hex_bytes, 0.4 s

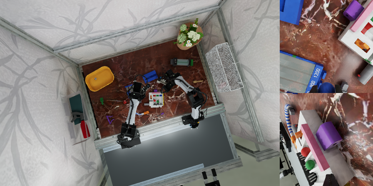R 197 1339 75, -56 63 -54, 46 78 43, 0. L 14 1278 61, 28 95 11, 64 -9 -76, 20. Camera 1378, 0 100 5, 100 0 0

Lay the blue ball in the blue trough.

800800800800800800FFF929A5C9127637A4A42D58
